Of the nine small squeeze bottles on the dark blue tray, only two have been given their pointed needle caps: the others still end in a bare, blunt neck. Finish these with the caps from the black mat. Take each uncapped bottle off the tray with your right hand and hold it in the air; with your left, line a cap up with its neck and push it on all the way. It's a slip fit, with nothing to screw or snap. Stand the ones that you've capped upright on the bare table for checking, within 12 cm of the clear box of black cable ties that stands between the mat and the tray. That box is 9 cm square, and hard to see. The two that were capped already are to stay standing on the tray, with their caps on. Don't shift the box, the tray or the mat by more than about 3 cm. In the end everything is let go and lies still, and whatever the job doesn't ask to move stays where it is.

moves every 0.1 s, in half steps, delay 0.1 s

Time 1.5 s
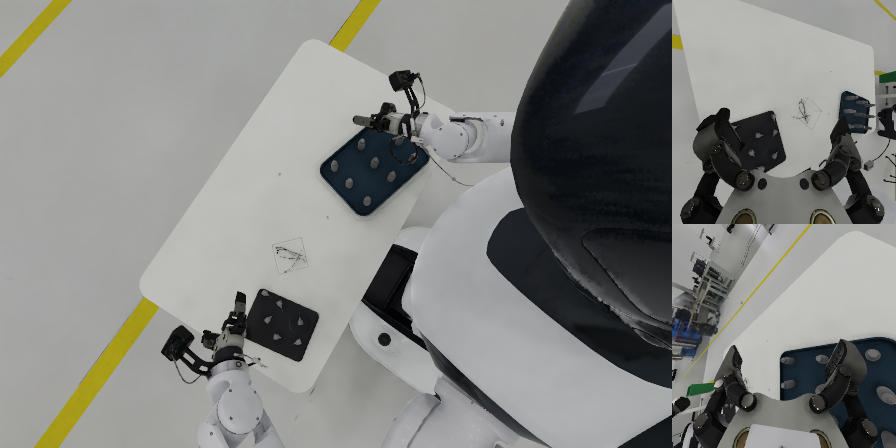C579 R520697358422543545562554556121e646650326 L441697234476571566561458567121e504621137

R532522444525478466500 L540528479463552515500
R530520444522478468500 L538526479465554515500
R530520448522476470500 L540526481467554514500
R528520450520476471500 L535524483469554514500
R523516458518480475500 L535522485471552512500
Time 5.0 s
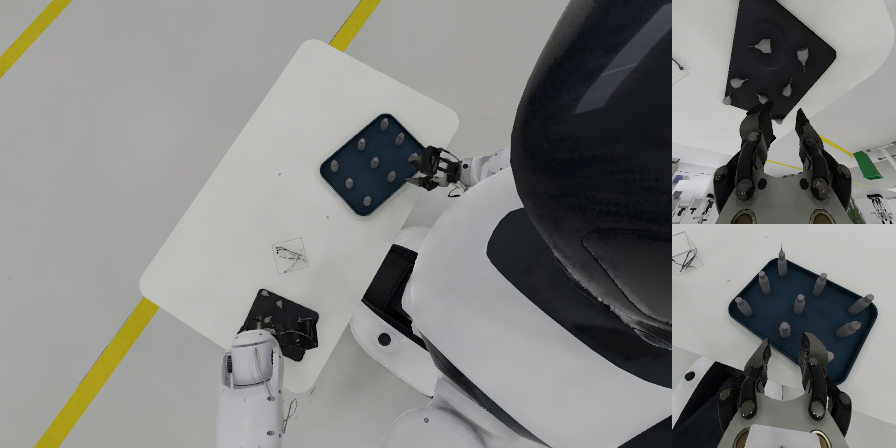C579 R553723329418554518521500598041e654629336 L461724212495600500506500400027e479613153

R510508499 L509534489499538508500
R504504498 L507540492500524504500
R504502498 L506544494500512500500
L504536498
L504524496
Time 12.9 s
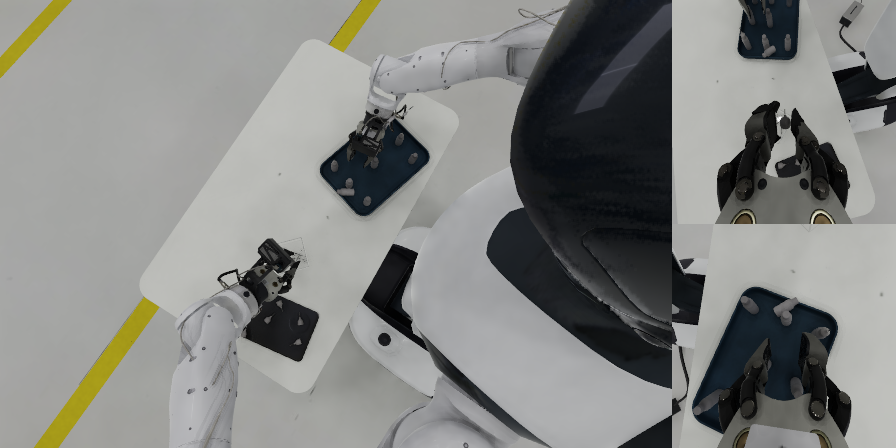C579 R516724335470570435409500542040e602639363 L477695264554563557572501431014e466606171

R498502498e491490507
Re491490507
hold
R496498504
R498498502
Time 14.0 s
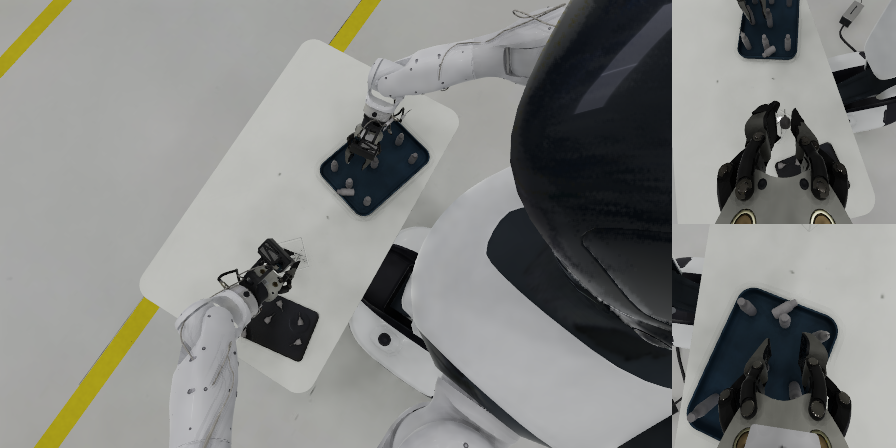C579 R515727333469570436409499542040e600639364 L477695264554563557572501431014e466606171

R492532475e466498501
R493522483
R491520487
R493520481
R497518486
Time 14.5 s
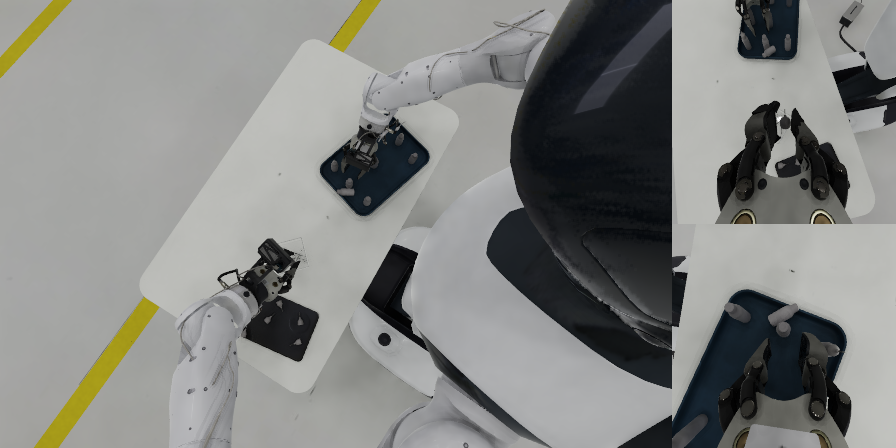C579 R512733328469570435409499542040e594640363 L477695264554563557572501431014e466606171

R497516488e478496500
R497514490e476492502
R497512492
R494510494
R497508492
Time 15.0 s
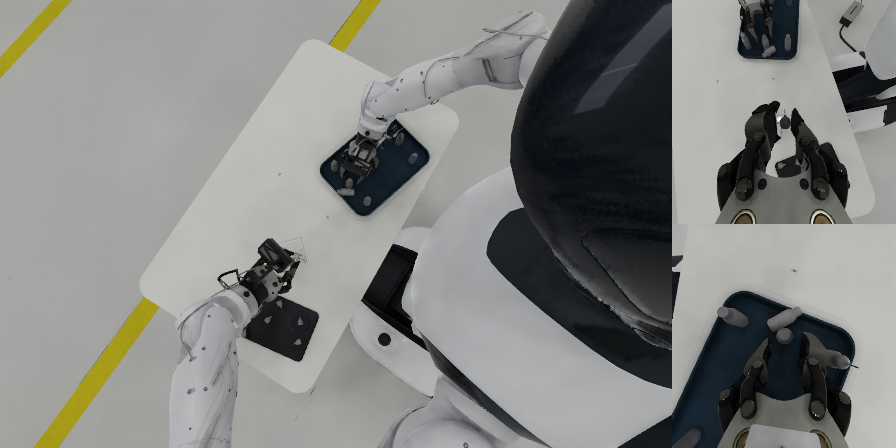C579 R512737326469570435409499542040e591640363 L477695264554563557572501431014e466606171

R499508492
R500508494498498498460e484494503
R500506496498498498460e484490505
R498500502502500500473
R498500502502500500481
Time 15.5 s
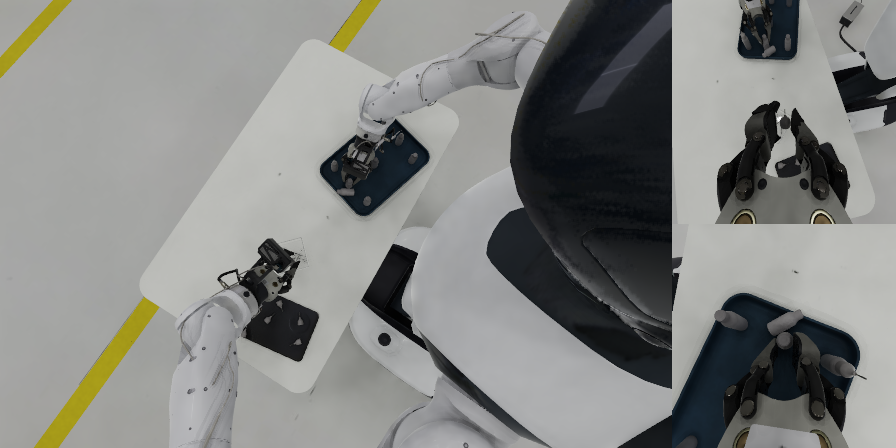C579 R511738325470570435409500542020e588640362 L477695264554563557572501431014e466606171

R502500500500500500481
R502500500500500500481
hold
hold
hold
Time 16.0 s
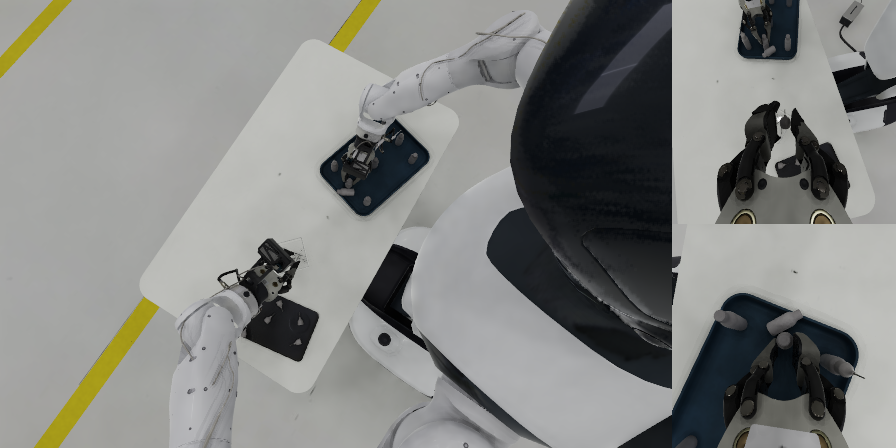C579 R511738325470570435409500542020e589639363 L477695264554563557572501431014e466606171

hold
R500488500 L502500504502498498490
R500476500 L503498508502496496490
R492446497500506500490 L505498516507492492490
R484422493500510502490 L506498525511488491490
R464418471500530502490 L511498535515482487490
R447430458500548502490 L513496543519478483490
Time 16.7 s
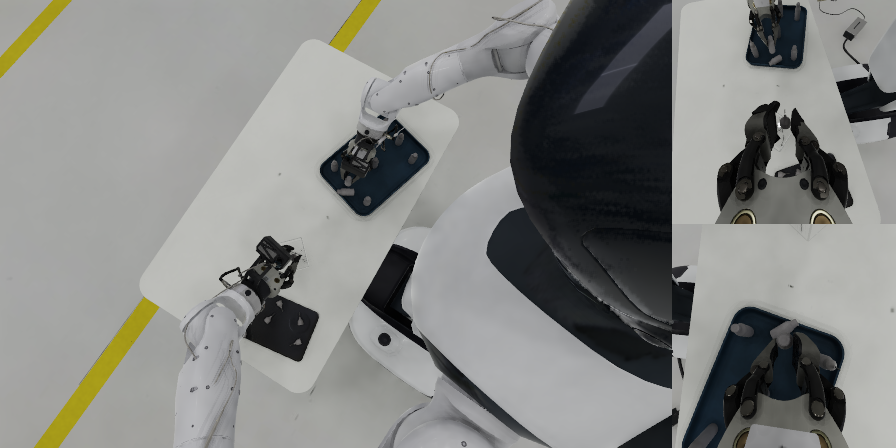C579 R507725323462571440415499553020e594636365 L478694270551554567579501438014e466609171

R444446438498554502490e524498502 L518496549526474480490
R443462436498556500490 L518498551528472480490
R449472434496552500490 L522500552528472480490
R449476434496550502490 L520498554529472482490
R458482443496540500490 L522502554527476486490
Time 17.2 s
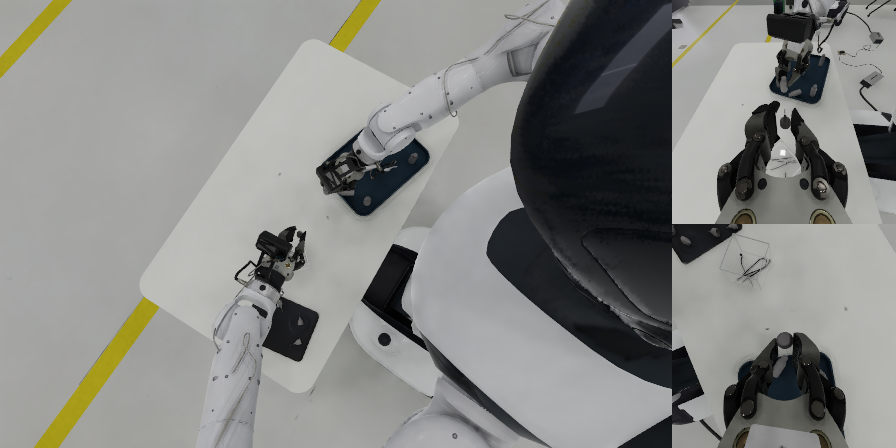C579 R492716312437570467453498588020e597638364 L481692284538526589592501460014e468618174

R466484447496530500490 L520506554525476488490
R476488466498520502490 L518512551519482489490
R484492473498510502490 L519518547515488493490
R493496487 L513518541508492497490
R496496494 L514520533
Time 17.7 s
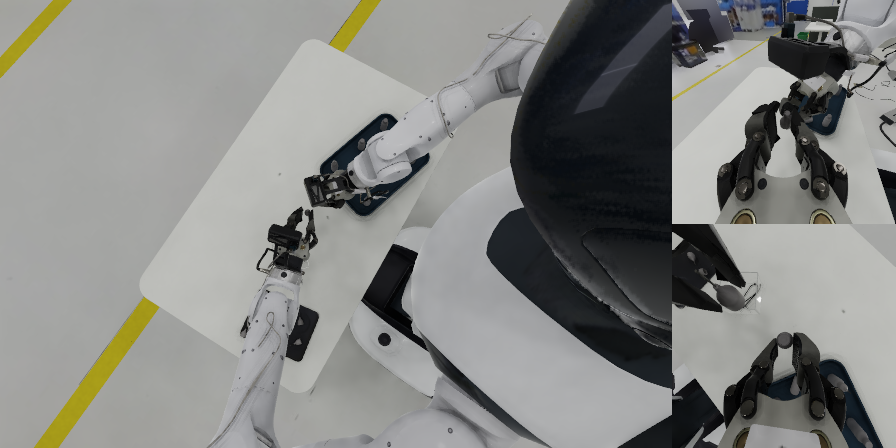C579 R487714304432570477468500595020e592643361 L485695297526509596597500474014e469629181

R498498500 L507514521
L503510512
L500506506
hold
hold
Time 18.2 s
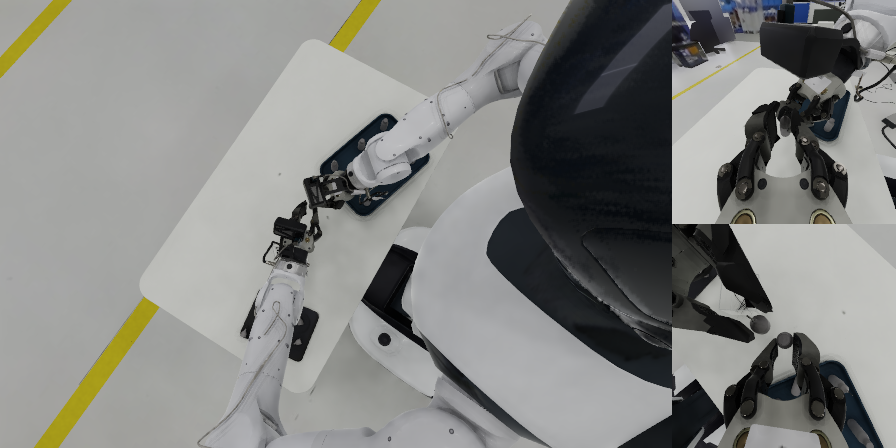C579 R487714304432570477468500595020e592644360 L486697300525509596597500474014e470632185

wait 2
L500500504
L501500508
L503502516
L505502520
L505502518
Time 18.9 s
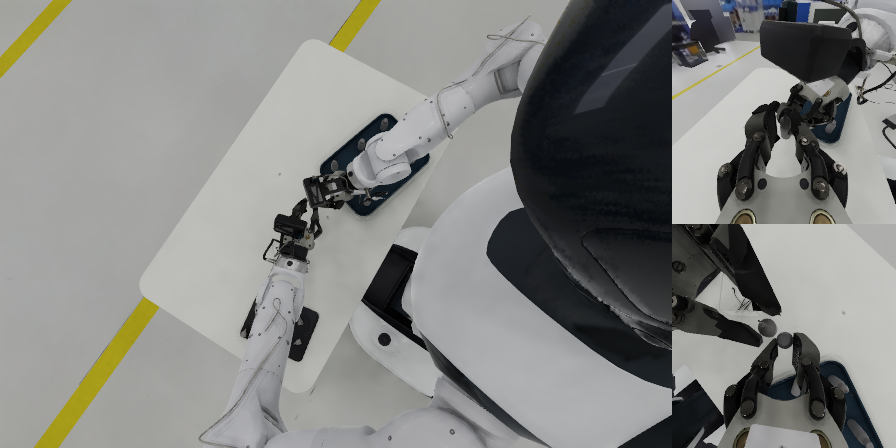C579 R487714304432570477468500595020e592644360 L487697303525509596597500475014e470633187

L503502512
L501506508
L503510508
L503510508
L502508504
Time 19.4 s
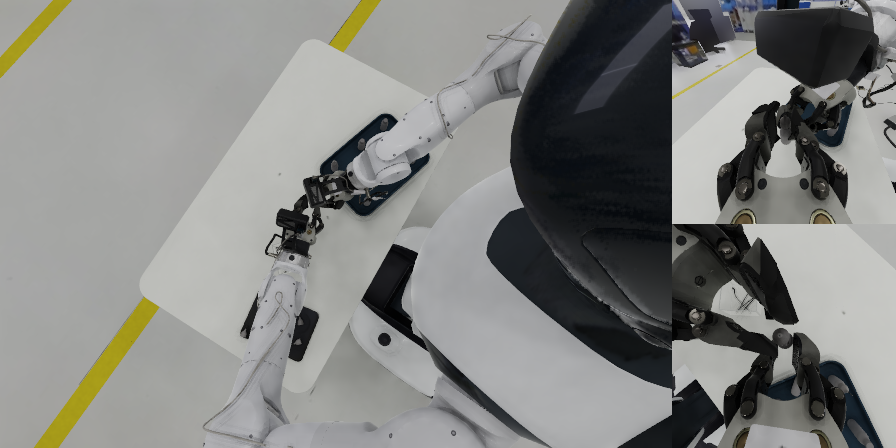C579 R487714304432570477468500595020e592644360 L488699305525509596597500475014e470635189

L500506500
hold
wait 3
L502502500
L502506500
L502508500
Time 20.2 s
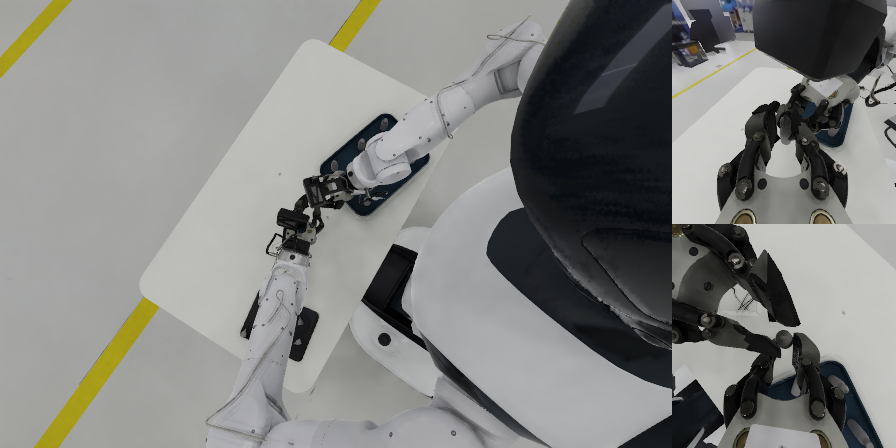C579 R487714304432570477468500595020e592644360 L487700305525509596597500475014e471636190

L500508500
L502510500
L502514500
L500510500
L500504500
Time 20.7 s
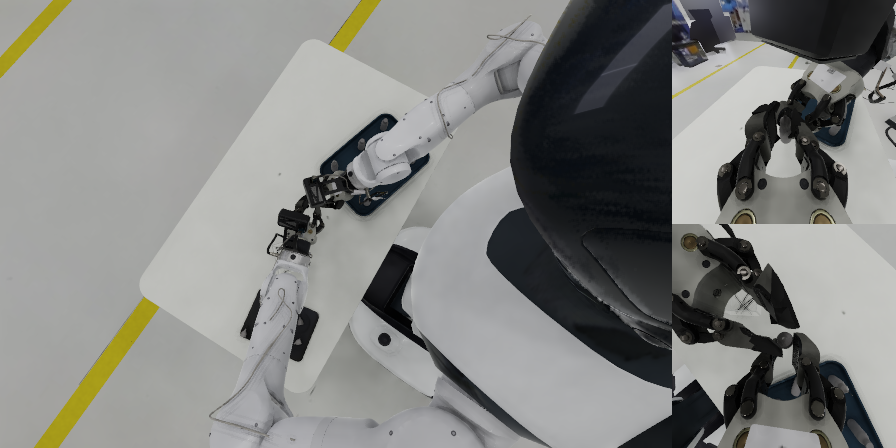C579 R487714304432570477468500595020e592644360 L487702305525509596597500475014e471637191

hold
hold
L502504500
L502508500
L500508500
L500506498
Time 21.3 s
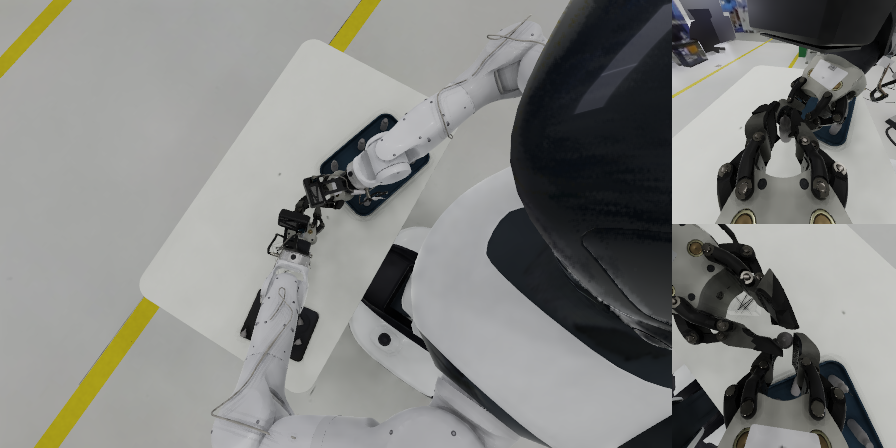C579 R487714304432570477468500595020e592644360 L488703306525509596597500475014e471637192

L500502498500500500514
L500502498500500500507
L500502500500500500505
hold
hold
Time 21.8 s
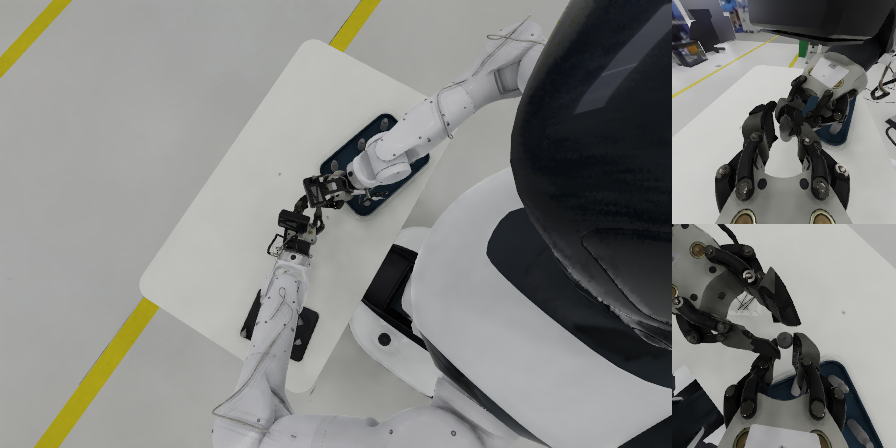C579 R487714304432570477468500595020e592644360 L488703306525509596597500475021e471637191

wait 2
L497496490
R500502500 L495492480
R492504497 L487486455496504502500
R486508495500498500490 L480482440492508503500
R469514488500494500490 L471492428477518508500
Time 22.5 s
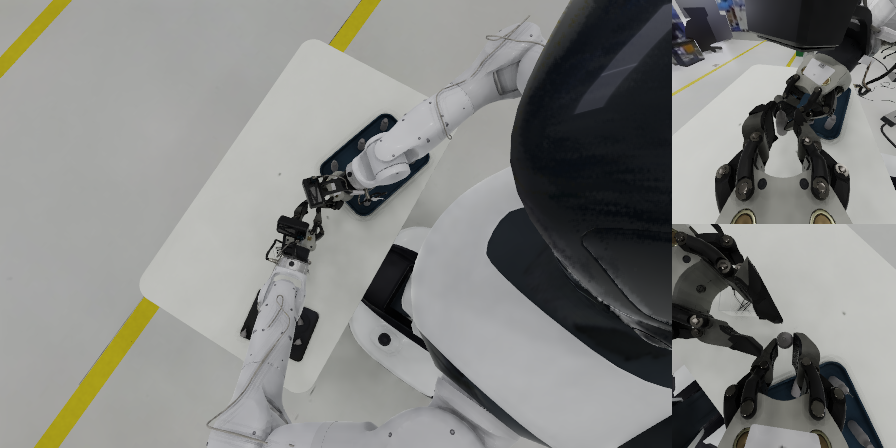C579 R486715303432570476467500595020e589645359 L486701298528511595596500471021e470632187

R453520482500490500490 L472502422465530513500
R432526473498488500490 L464504423460536521500
R420532466498486500490 L463508427460538525500
R414534464498484500490 L463508429462538529505
R416534464498484500490 L465510431462538531505e488452495
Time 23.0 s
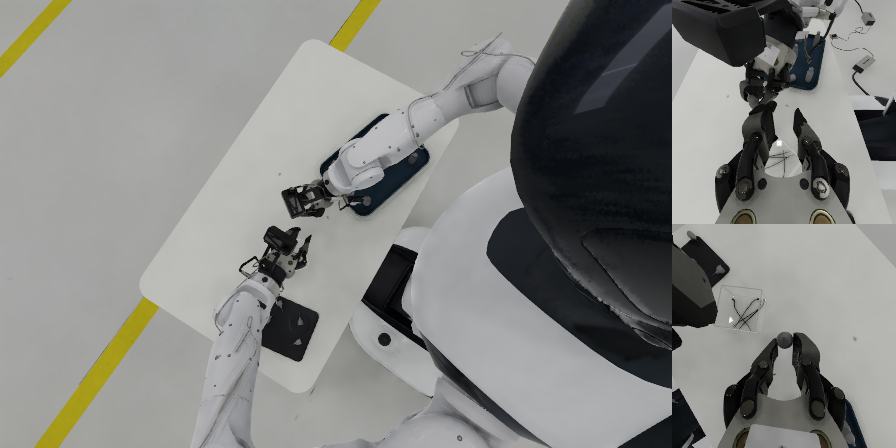C579 R470722296436569467456502590020e576648352 L481705277551549571581499442022e465617181

R424534470498486500490 L467512435465538534500e490458501
R432534471500488500490 L466510439469538536500
R443536478500492500490 L469512436469540538500
R451536478500492500490 L473512438471540538500
R467538486 L475512438475540540500
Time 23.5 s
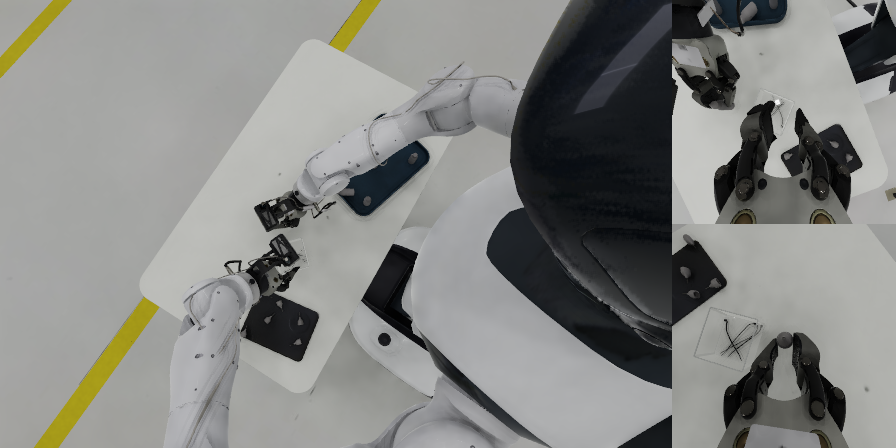C579 R455731290440569460447503585020e560651340 L473709259548582532556499417025e463606182

R477536488 L475512438479542543500
R489534491 L475512436481542545500e495448512
R496532494 L475512436483540545500e497446512
R498522498 L475512434487540545500
R500514498 L477512438491540545500
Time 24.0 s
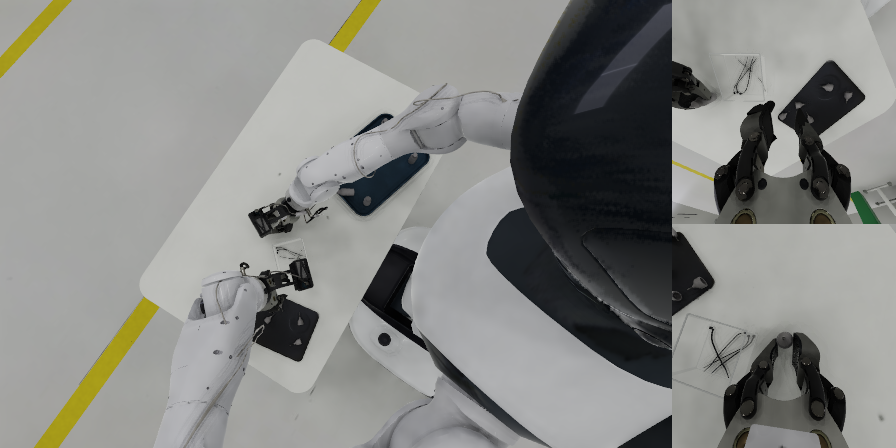C579 R451737288440569460447503585020e555652332 L465714242516599503522500402025e462597184

R500506500 L484510447495532538500
R502504500 L489508457498526530500e502476496
R502504500500500500514 L492504471499516520500e500476506
R502504500500500500514 L495502480497512512500
R502504500500500500512 L496500494502506506500
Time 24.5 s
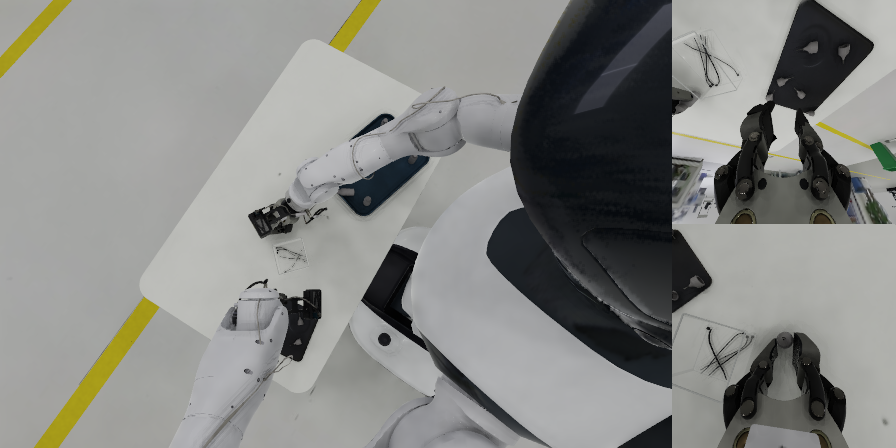C579 R451738288440569460447503585030e554652331 L462716232492600499502499400025e462593182

hold
hold
hold
hold
R504490502 L500498502500502500495
R508480505 L500500502500504500495
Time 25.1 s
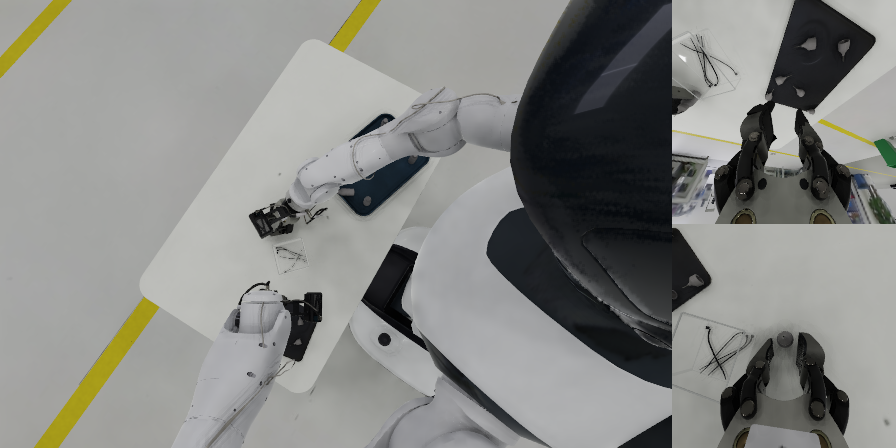C579 R451738287440569459446503584032e555652333 L462716232491600500500500400024e462592182

R517454517 L502502500500512500500
R520432526 L502504500500520500500e496484526
R530422532504502498500 L500508500498528500500e495480534
R536424535506504494500 L498508500498534500500
R555440544519512483500 L496512500498538500500
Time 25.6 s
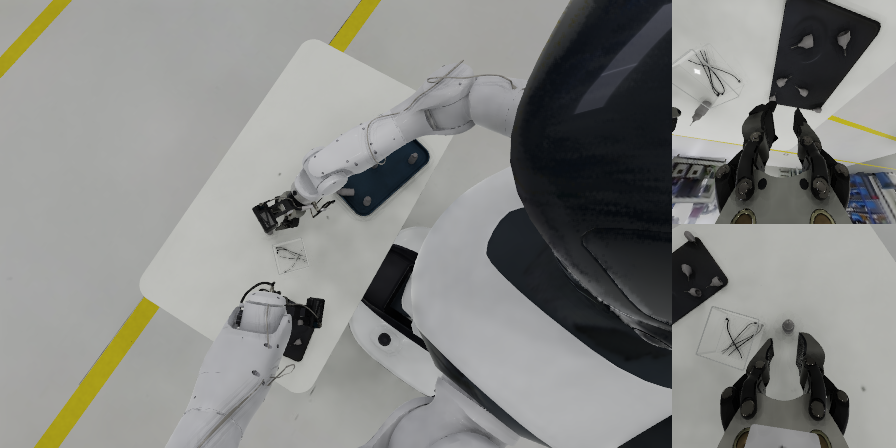C579 R459724292442572462447502585032e561648344 L462717233492600502481500402021e462589187

R568456553530518472500 L496512498498542502500
R577470546531516462500 L496514498498546502500
R577480546529516458500 L498514496498546500500
R575488548525518454500 L496516496498546500500
R573492546522518451500 L496518496498544502500
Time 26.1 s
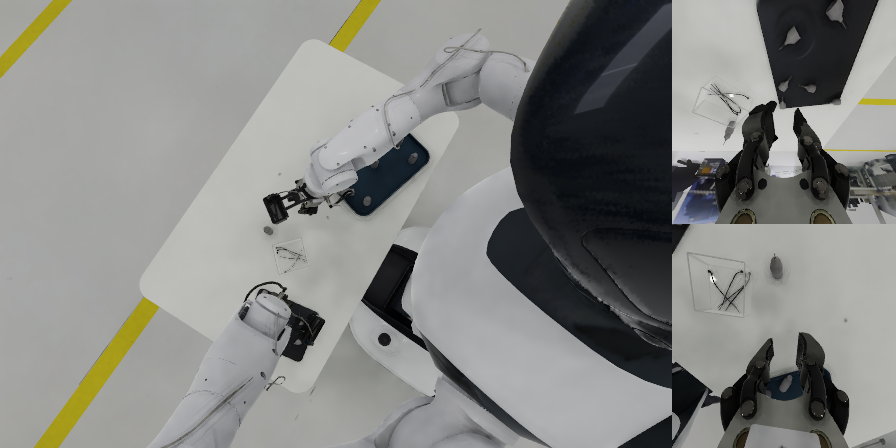C579 R481719306473596494462495593032e562640352 L462721233493600505441500419021e461587195

R573492544514516451500 L496518496498544502500
R573494544508516448500 L498520496498544500500
R573496547502518446500 L496520494498540500500
R571496547496518448500 L496522494498536500500
R565502543489518453500e482474503 L498522496498532502500
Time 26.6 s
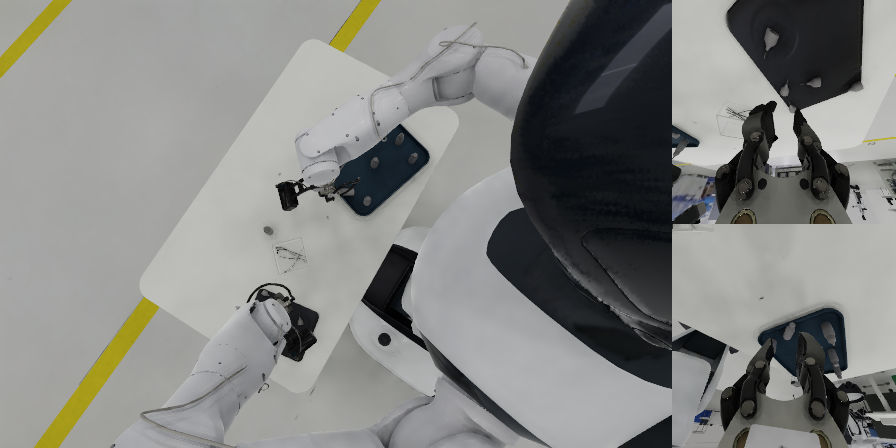C579 R500719316516599498474507596032e557636351 L462725233495600508418501443021e461587202

R561508541487516457500e478466502 L498524496498530502500
R551520540489512463500 L500528498498522500500
R542528533488512471500 L498534496498514500500
R527536516491510481500 L500532498500508500500
R515542511495506488500 L500528498
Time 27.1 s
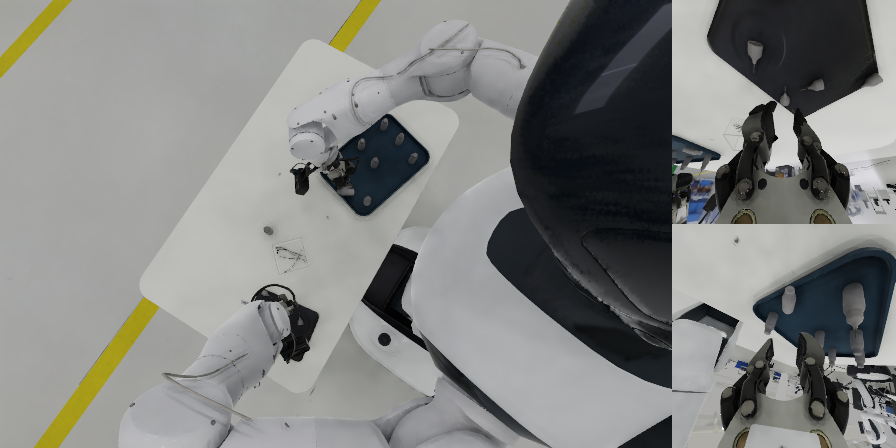C579 R513725323543588482490524596032e553633349 L462733233496600508410500457021e461592207

R506532498496502494500e477496482 L500518500
R502522496e479484488 L500512502
R498506506 L498506502
R498500504
hold
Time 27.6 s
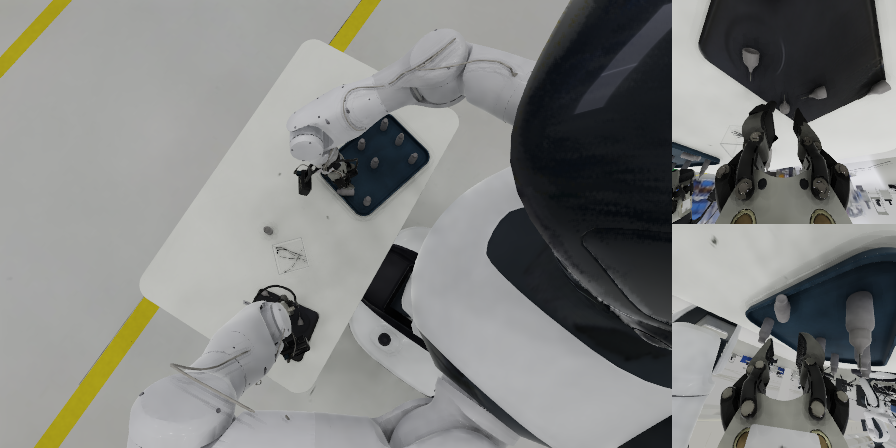C579 R514729323545587481491525596032e550633347 L462735233496600508410500457021e461595208

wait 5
R498508496500502502500 L502506498
R498516494 L504512498
R499526490500502502500 L502516498
R499528490e487498487 L500516500
R501526490500500502500e487494489 L500516500
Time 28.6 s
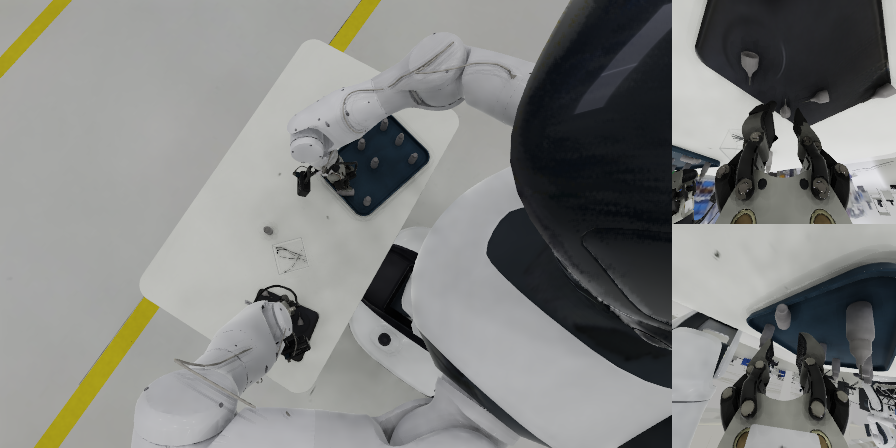C579 R513733320543588479493526596032e549634345 L462737232496600508410500457021e461597209

R500516500 L502512500
R498512500 L500510500
R496514498 L500510500
R498516496 L500510500
R500514496e489496489 L500508500
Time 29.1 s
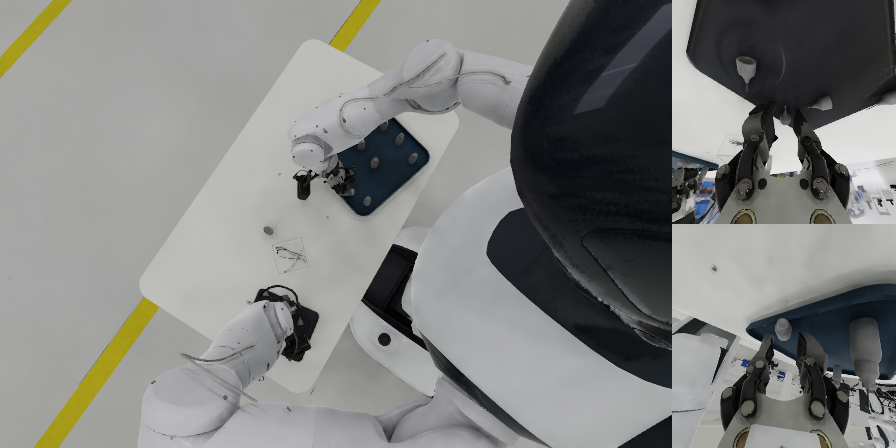C579 R512737320542589480492525596032e547634343 L462740232496600508410500457021e461600209

R500510496e489492491 L500506502
R500508502 L500504502
R498504502500500500467 L500502500500500500479
R500502500500500500467 L498502500500500500479
R502502498500500500480 L500502500500500500486
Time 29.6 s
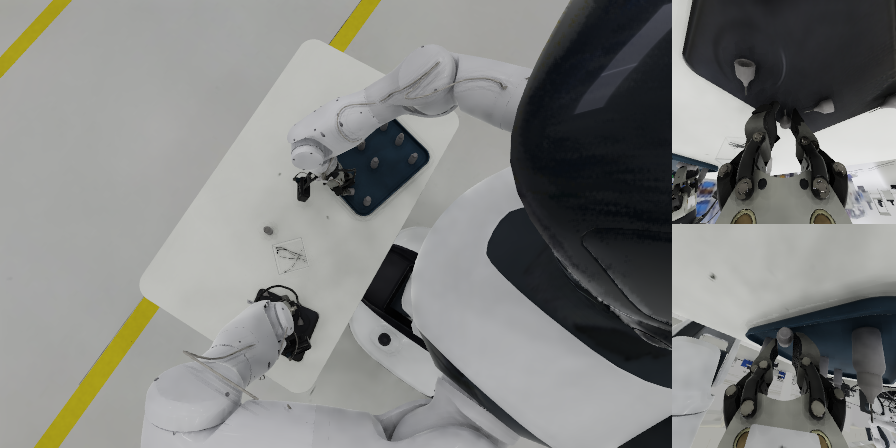C579 R511738319542588480492525596019e546634341 L462741232496600508409500458014e461601210

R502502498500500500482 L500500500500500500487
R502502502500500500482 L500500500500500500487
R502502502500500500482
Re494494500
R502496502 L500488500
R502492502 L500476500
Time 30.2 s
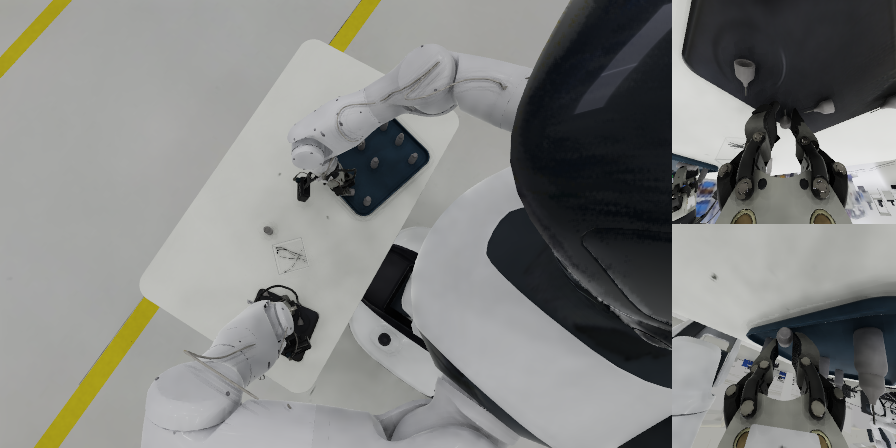C579 R512738319542588480492525596019e545632342 L463741233496600508409500458014e461598209

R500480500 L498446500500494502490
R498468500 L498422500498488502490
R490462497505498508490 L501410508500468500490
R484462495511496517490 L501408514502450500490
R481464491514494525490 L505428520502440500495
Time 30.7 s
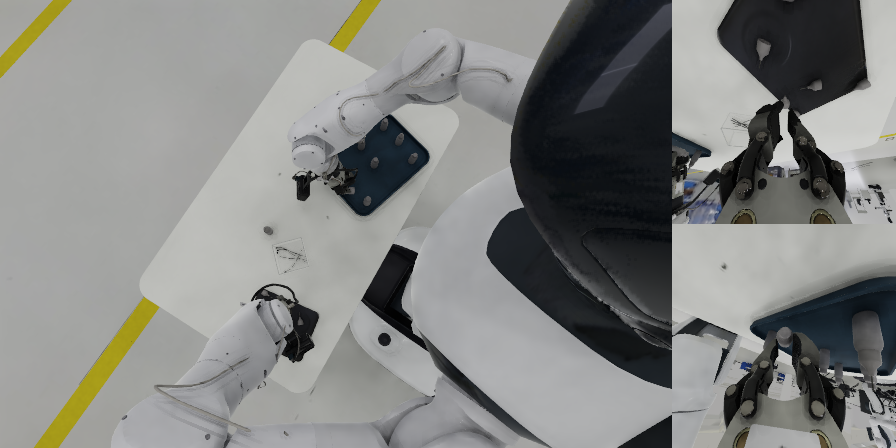C579 R510732318537591484490521597019e546627346 L463723233494600506421499439000e461588203

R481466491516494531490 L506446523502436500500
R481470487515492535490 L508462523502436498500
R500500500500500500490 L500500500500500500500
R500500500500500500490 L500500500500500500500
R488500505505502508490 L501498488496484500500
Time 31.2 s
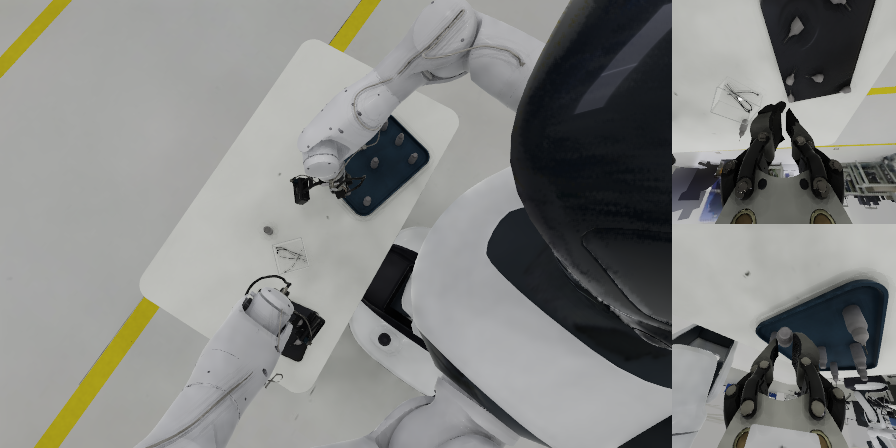C579 R507729318522597494486510599019e549620352 L463717235492600502443497418000e462584195

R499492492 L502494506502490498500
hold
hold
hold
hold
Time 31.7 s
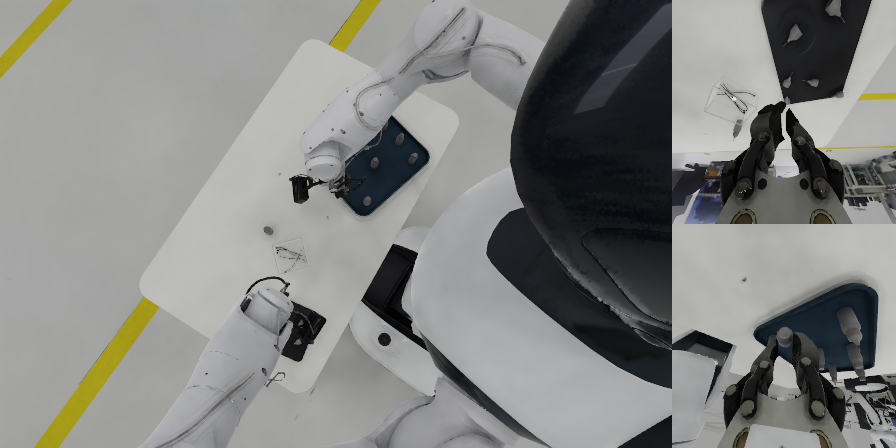C579 R507728317520598494485509598019e549620352 L463716235493600503447498415000e462584195

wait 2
L500502500500506500527
L500506500500510500527
L498516496500522502520
L497526492500534500500
L499536488500542498500
L495542486500546500500
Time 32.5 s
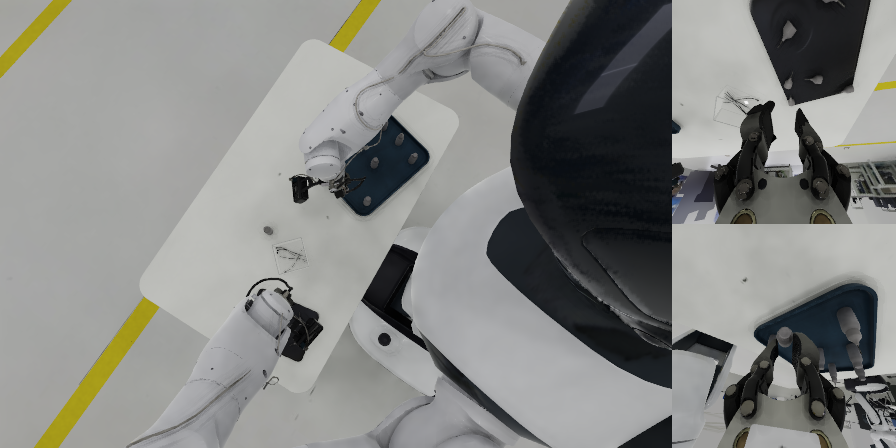C579 R507728317520598494485509598019e549620352 L463720236494600507429500430025e461586199

L497550486498538500500
L499556488498532500500
L500552494498518500500
L502548494498506500500
L502532498
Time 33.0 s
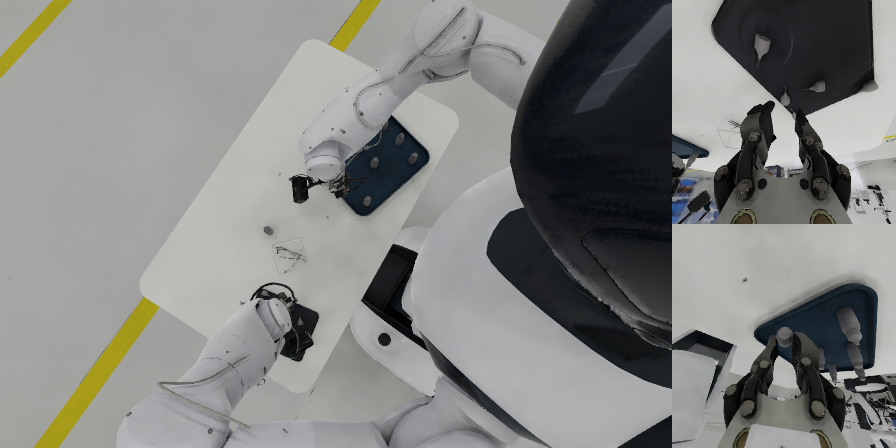C579 R507728317520598494485509598019e549620352 L462732234495600507415500447025e461592205

L504522500
L502510502
L502504502
hold
hold
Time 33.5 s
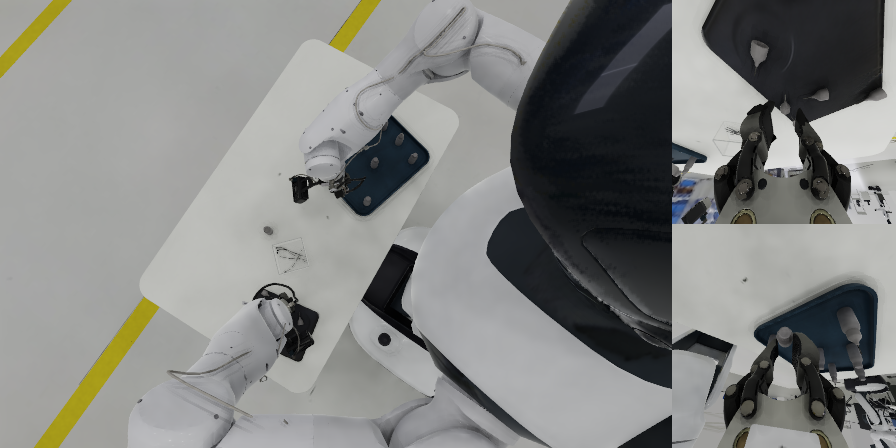C579 R507728317520598494485509598019e549620352 L462735233496600507415500447025e460596207

L504510500500504500500
L504518498
L504516496
L502514498
L500514502
L502514502
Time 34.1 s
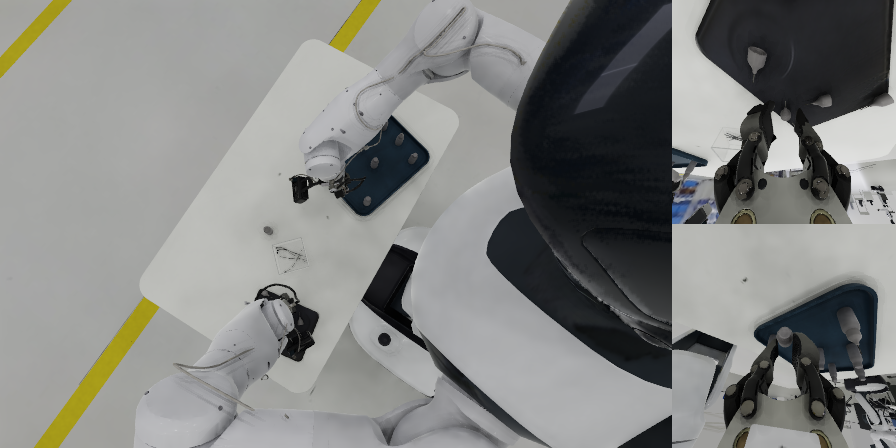C579 R507728317520598494485509598019e549620352 L462738233496600507414500448025e460598208

L502514500
L502512500
L500510500
L500506502500502502474
L502502502500502502474
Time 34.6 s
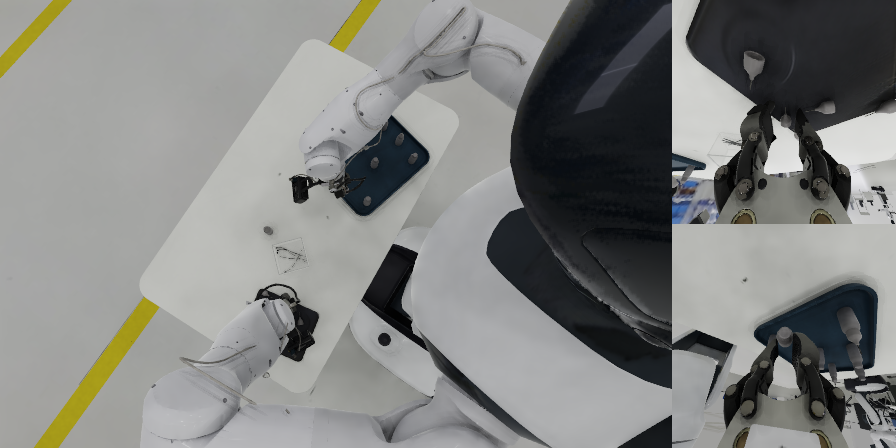C579 R507728317520598494485509598019e549620352 L462741233495600507414500449015e461601208

L502500500500500500485
L504500500500500500487
L502500500500500500487
L502500500500500500487
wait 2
R500496500 L500490500
R500492500 L500478498
R498480500 L498448500500494500490
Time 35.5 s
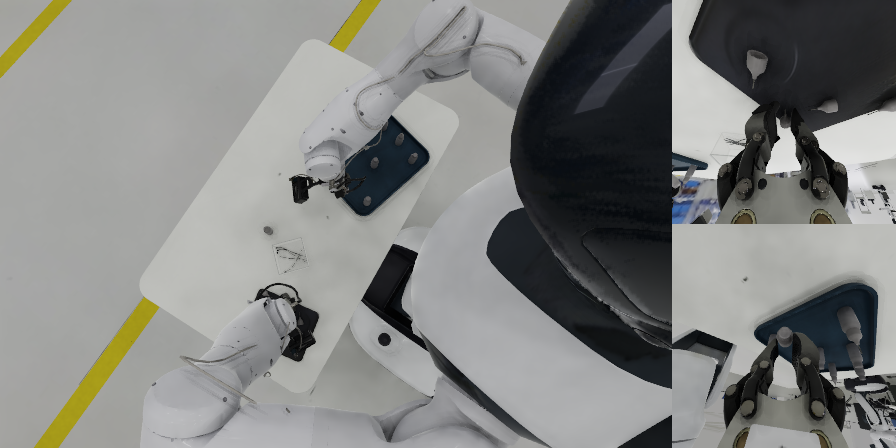C579 R507727317521598494484510598019e550619353 L463738233495600507414500449014e461596206

R498472500 L498424500500490500490
R492470499503500508490 L497410508500470500490
R490472497507498517490 L499408512500452500490
R486476493508496523490 L502424522502442500490
R485480491508496527490 L504444522502438500490
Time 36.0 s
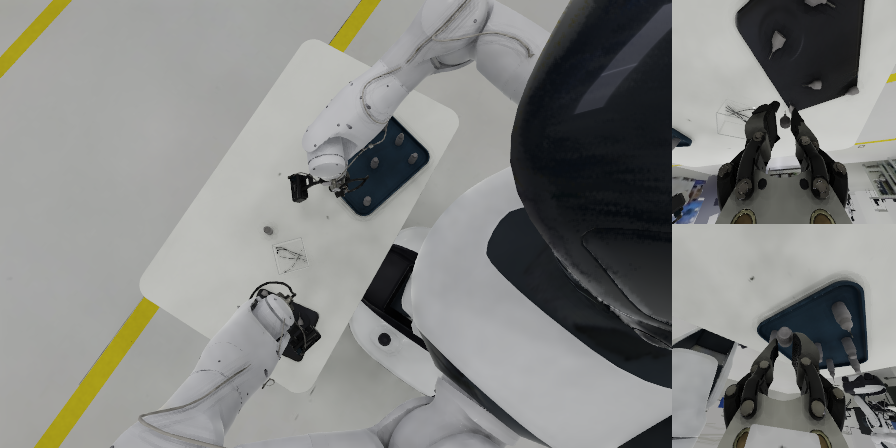C579 R505721316511599498483504598019e552615356 L463720234493600504434499425014e461587199

R483484489508494531490 L506462523504438500490
R483486487505494534490 L506470523504438500490
R483490487503494536490 L508478523502438498490
R485492487501494536490 L510482523500436496490
R487494485499496536490 L512482527501438492490
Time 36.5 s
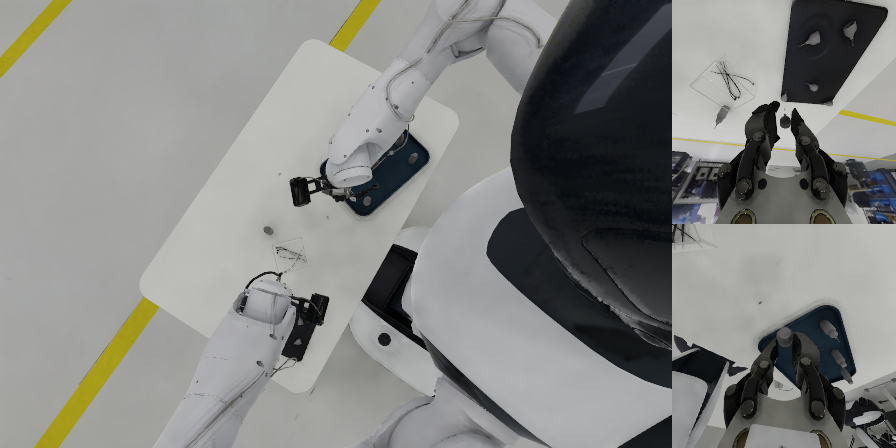C579 R498717313478598502478493597019e558614360 L465712239492600500487499401014e462587190

R489496485497496536490 L510482531501440488490e500504504
R489498485494494534490 L509480537503440482490e499494510
R489500485492494533490 L507478541506442478490
R487502487490494533490 L507476547512446475490
R491504487490494533490 L508478549516448471490
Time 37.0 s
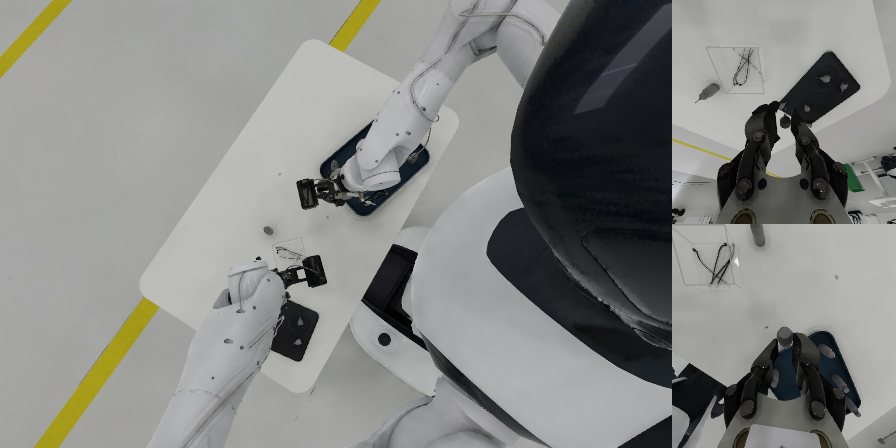C579 R492715309447585495476491597019e567619364 L470707248511599504538499408014e462590188

R491504489488494531490e549538510 L512478551521452465490
R495506488486494527490e548538508 L514478553525454464490
R493504491486496523490 L514478553529458464490
R492504493486496521490 L516480553533460462490
R490502495489494519490 L516480555537464463490
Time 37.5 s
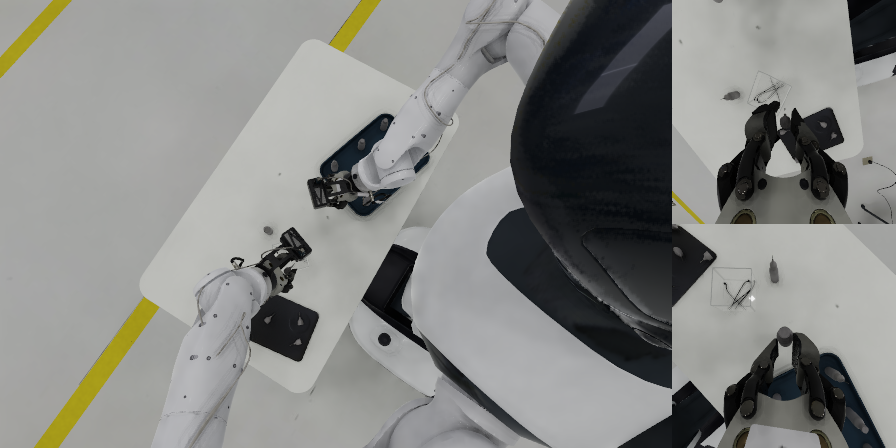C579 R488714305428567481471496596019e576626366 L475701263536586536571500429014e463595181

R494506498491496515490 L516480553541468465490
R494504498493498512490 L516480555543468467490
R496504498493498508490 L518484553542468469490
R496502498496498506490 L520486556546470471490
L522486556548472471490
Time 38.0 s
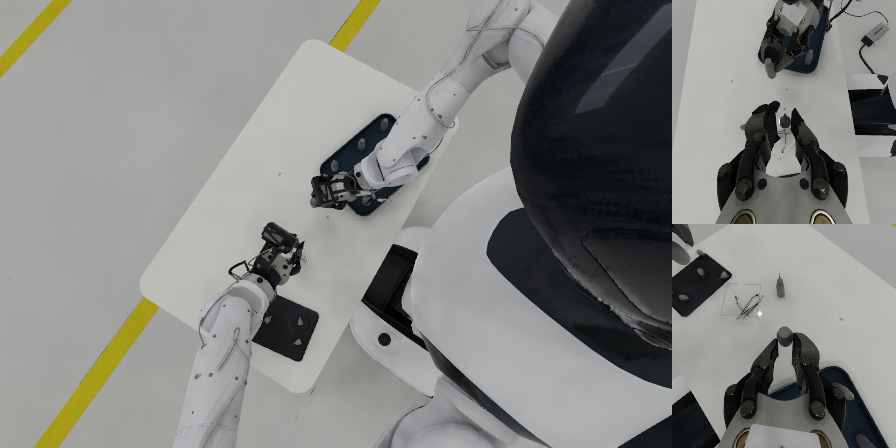C579 R487714304423559475469499595019e579629366 L480694279541551576588501452014e464606177

L522492554544474475490
L524496556542476479490
L524502554537480485490
L522506552531482488490e516574531
L519514546519488491490e514562529
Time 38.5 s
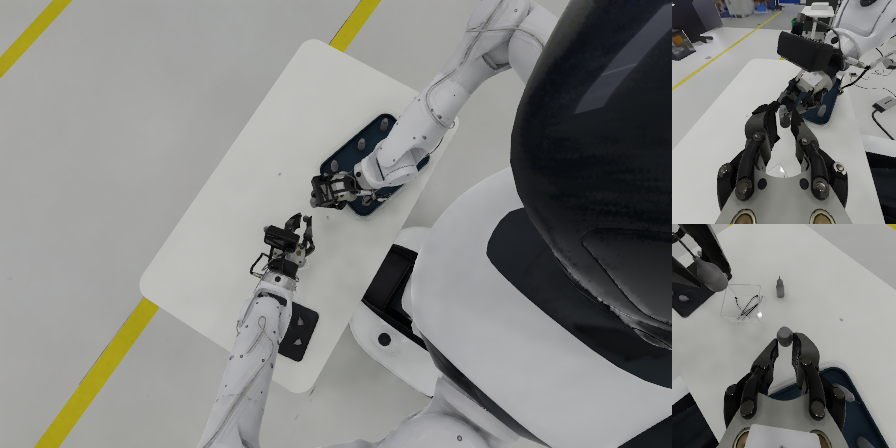C579 R487714304423558475469499595019e579629366 L485692293529513595596501471014e466621181

L515522539510494495490
L506518529
L503514518
L499506508
L500502504
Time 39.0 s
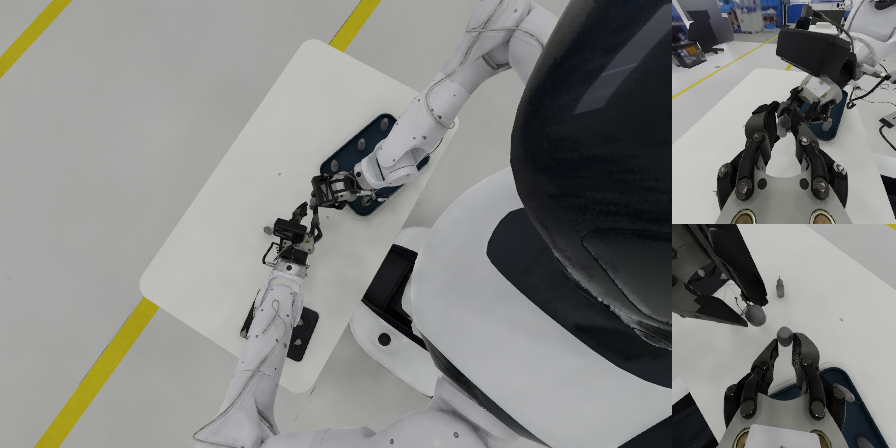C579 R487714304423558475469499595019e579629366 L487696299527509596596500473014e468629187

hold
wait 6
L498500506
L497502512502498500490
L501504520
L505506520502500502490
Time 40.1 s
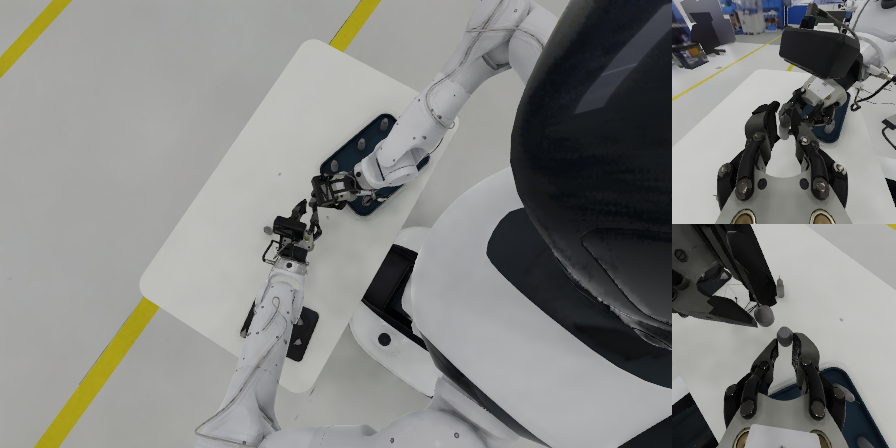C579 R487714304423558475469499595019e579629366 L487696301525508596597500475014e468631189

L503504518
L501504512
L501508508502500500490
L502514504
L502516504
